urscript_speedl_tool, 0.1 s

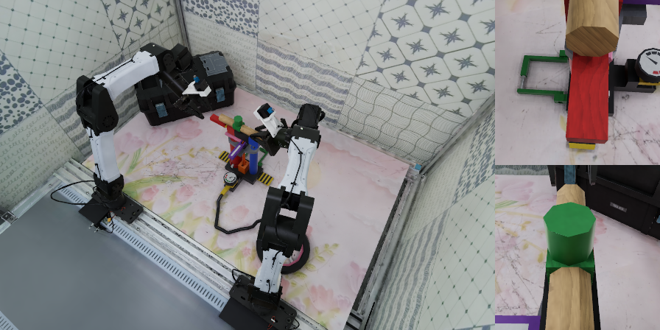R 26 714 583, -76 41 51, 55 -1 83, 24. L -150 738 702, 67 65 -36, -50 3 -87, 43. Camera 964, 0 84 55, 100 0 0

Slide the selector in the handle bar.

speedl(in_tool([0.000, 0.000, 0.000, 0.00, 0.00, 0.00]), a=5) # right
rq_move(255) # right
speedl(in_tool([-0.014, 0.159, -0.006, 0.12, -0.41, -0.07]), a=5) # left
rq_move(132) # left
